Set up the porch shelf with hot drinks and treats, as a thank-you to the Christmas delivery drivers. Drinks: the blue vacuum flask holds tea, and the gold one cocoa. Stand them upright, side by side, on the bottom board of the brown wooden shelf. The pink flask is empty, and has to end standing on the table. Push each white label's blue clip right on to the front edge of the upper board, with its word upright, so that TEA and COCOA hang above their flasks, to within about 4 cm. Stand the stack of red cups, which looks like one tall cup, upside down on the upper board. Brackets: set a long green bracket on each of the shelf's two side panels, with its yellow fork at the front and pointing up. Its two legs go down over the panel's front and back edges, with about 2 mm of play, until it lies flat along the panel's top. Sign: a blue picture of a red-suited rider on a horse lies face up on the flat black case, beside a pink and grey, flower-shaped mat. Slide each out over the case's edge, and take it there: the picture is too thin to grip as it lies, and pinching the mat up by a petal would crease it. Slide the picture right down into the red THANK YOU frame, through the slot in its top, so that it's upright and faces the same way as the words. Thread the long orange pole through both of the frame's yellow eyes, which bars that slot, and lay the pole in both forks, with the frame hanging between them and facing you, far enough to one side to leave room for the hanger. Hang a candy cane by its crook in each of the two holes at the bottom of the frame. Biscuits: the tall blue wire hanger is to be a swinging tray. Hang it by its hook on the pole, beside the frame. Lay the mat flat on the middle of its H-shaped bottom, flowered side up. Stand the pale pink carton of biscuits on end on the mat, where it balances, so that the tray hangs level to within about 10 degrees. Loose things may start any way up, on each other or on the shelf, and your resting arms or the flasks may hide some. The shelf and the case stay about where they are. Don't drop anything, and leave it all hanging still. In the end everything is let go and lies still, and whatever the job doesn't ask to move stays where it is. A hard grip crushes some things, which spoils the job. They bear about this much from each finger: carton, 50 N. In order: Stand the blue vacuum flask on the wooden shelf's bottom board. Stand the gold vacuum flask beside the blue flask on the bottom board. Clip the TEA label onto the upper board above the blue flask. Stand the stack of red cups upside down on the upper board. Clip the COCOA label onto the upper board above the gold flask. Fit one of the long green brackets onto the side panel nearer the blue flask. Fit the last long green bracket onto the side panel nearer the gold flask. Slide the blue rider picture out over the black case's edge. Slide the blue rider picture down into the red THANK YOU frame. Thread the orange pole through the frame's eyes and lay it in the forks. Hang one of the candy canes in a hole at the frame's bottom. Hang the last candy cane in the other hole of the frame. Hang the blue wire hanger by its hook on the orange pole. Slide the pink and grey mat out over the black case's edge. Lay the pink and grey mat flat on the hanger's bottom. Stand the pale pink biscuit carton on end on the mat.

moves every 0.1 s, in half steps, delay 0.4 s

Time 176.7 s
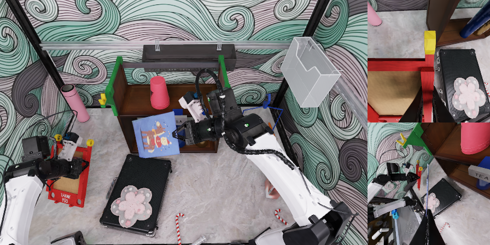C549 R491630352418552523554559560002 L409673350528576559594490468017

L588486529569582548490
L591490529560576540490
L575488529546556526490
L558490528534540516490
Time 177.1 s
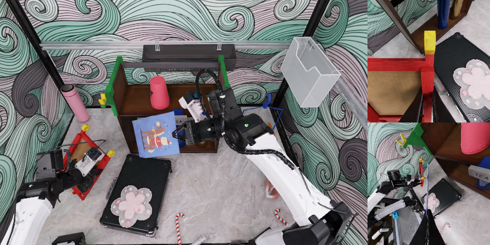C549 R491630352418552523554559560002 L422676346538567563569524432017

L531484526528522508490
L515478526526512503490
L509474526524506502490
L508474525523504501490
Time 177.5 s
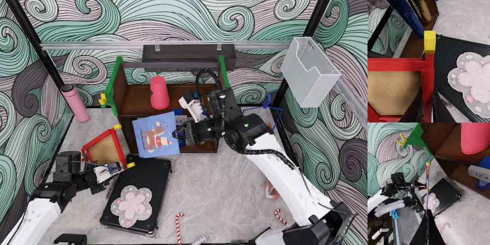C549 R491630352418552523554559560002 L435680346551565557535545418017

L509474523523504501490
L509474523523504501490
L508476522521504500490
L505478519517502499490
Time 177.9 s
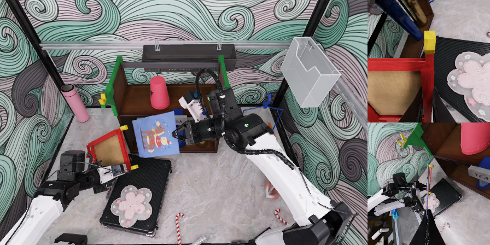C549 R491630352417552523554559561002 L437681346552565555529547417017

L503480515514500499490
L501484511510500498490
L500490506507500498490
L500496503
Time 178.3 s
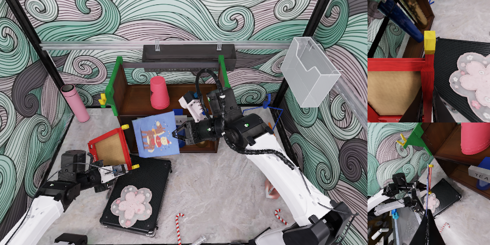C549 R491629352417552523553559561002 L438680348553563557528551418017

hold
hold
hold
L503500497
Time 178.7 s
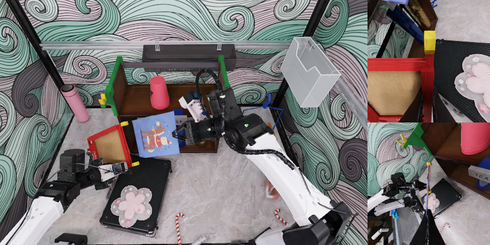C549 R491629352417552523553559561002 L438678349553559561528555421017

L504498498
L508490499
L513486500500500500490
L517480501
L515474504
L511470509
L508468509503494500490
L506472508503494500490
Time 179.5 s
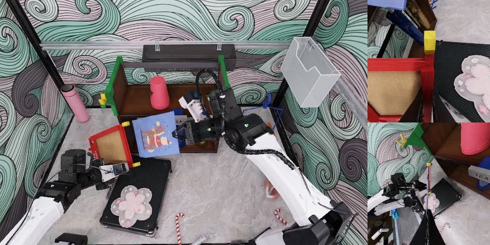C549 R491629352417552523553559561002 L440678349554559560526555421017

L505476507500494500490
L502478507500494500490
L501476508502494501490
L499480507
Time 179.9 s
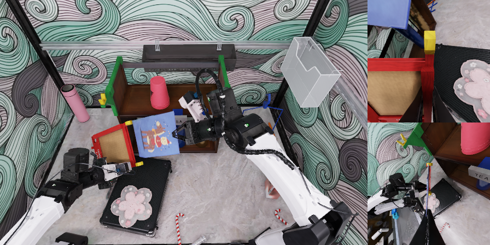C549 R491629352417552523553559561002 L443676349555559559525556421017

L498484506
L496484507
L496484507
L498484506
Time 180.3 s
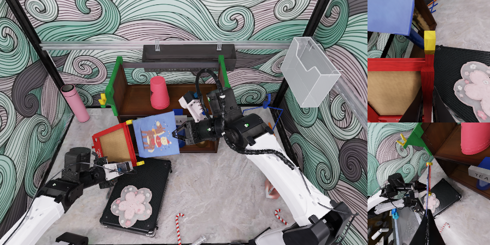C549 R491629352417552523553559561002 L444675349554559560526556421017

L498488506
L499494502
L497500500
hold
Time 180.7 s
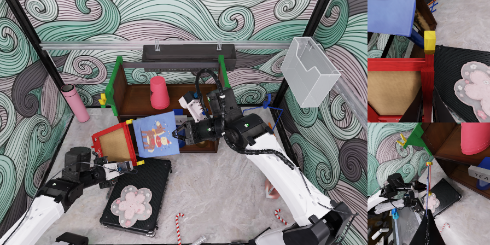C549 R491629352417552523554559561002 L443674349554559560526557422017

hold
hold
hold
hold
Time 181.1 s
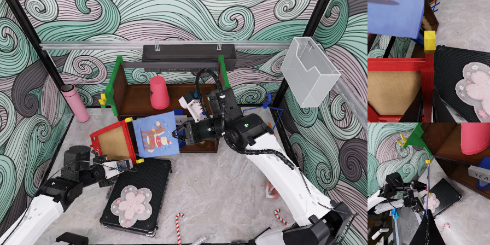C549 R491629352417552523554559561002 L443673350553559561527557422017

L500498503
L502496504
L503496505501500498490
L506494502
L509492502
L513490500503502500490
L514488499
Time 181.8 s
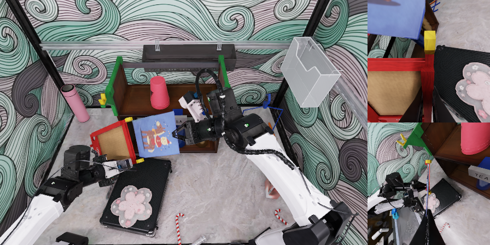C549 R491629352417552523554559561002 L443672350553559561527557422017

L513490497504502501490
L511492499
L508492499503500503490
L506492500
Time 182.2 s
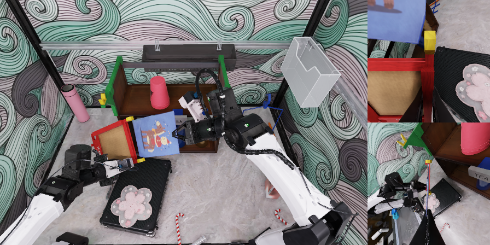C549 R491629352417552523553559561002 L445671350553559561527557422017

L502492501
hold
hold
hold
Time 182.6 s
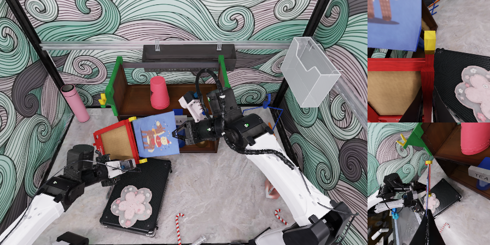C549 R491629352417552523553559561002 L446671349554559561525558422017

L500496500
L503496500503500500490
L506494500
L507490501506502500490
L509488502507500498490
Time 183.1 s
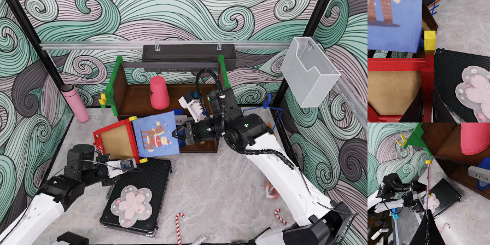C549 R491629352417552523553559561002 L447670349553559561525558422017

L512486502507500498490
L512482502508500499490
L512482505508500499490
L513478503508502499490
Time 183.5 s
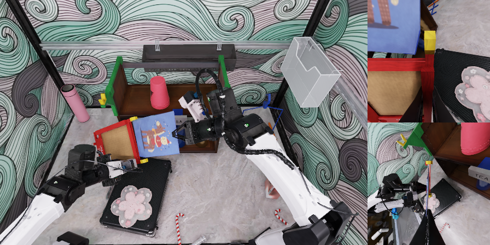C549 R491629352417552523553559561002 L447670349553559561524558422017

L515478504508504499490
L510482503508502499490
L507488504506500500490
L505492504
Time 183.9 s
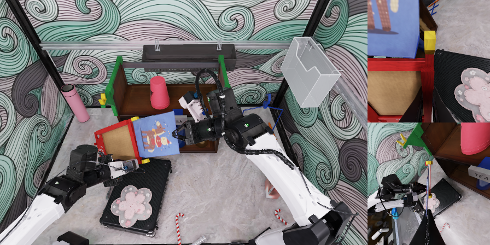C549 R491630352417552523554559561002 L449670349553559561524559423017

L502492504
L500492506
L502492504
L502494504
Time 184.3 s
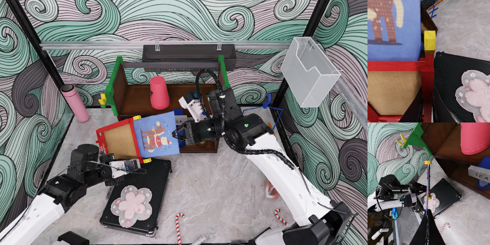C549 R491630352417552523554559561002 L450668349553558562523560424017

L502494504
L502494504
L502494504
L502494504
L502494504
L502494504
L502496501
L502496501
L502496501
hold
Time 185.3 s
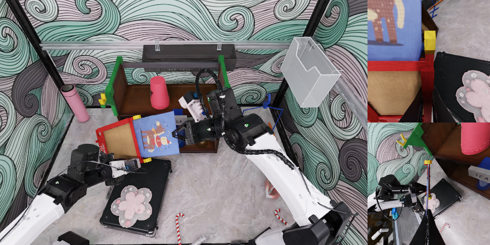C549 R491629352417552523553559561002 L450668349553557562524561424017

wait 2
R499502502
R496502502
R491504505497496497499
R486506507498494496499
R477508512497494495499
R472512515497494495499
R464516522498496496499
R457516526500498500499
R451520527 L501502496
R447522526 L500504497
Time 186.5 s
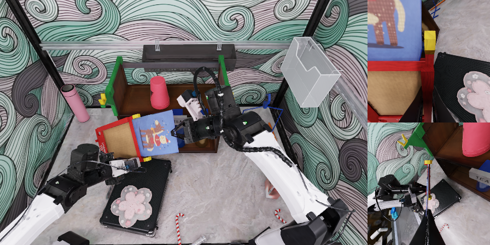C549 R489629353418552522553557562002 L450667349553556563525561425017

R444526526 L500504497
R441532526 L498506496
R441534526 L498506496
R441536526 L498506496
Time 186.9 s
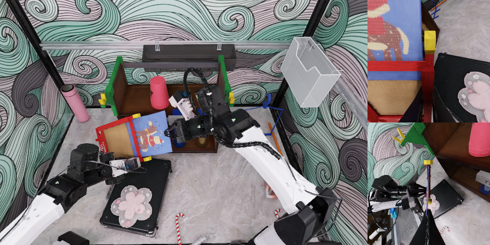C549 R484632355418554519552557563002 L451666350553556564524562425017

R441536526 L498506496
R441536526 L497506497
R441538526502502504499 L497506497
R443538525 L498506499
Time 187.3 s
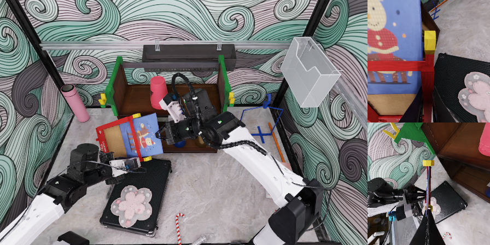C549 R476637356418554519552557563002 L451666350554555564524562426017

R444538521500500503499 L498504499
R448538519 L498504499
R457534514499500502499
R467528511
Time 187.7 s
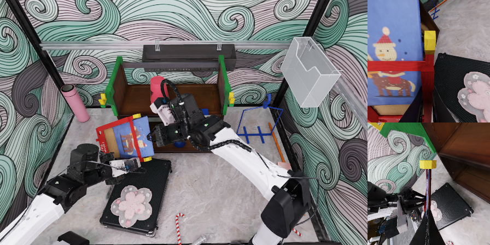C549 R468643358418554519552557563002 L451667349554556563524562425017

R478518508
R484514507
R486512507
R486512507
